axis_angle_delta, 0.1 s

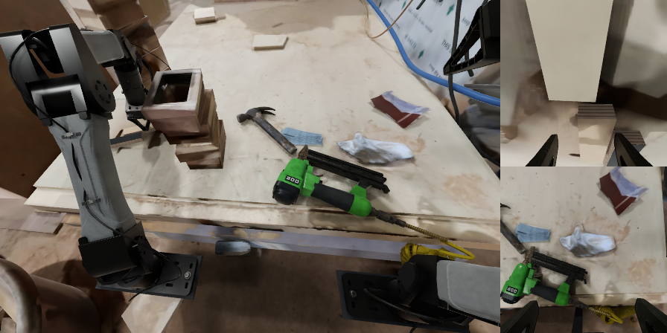R 280 -297 304, 45 0 -89, -2 -100 -1, 92. L 439 443 27, -7 20 -98, -92 -38 -2, 55. Camera -21 11 460, 56 9 -82, 10 -99 -5

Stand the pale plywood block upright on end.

right position: 0.0 0.0 0.0
left position: -0.8 -0.2 -0.8; rotation: -0.39 0.92 0.00 1.5; gripper: 5.4
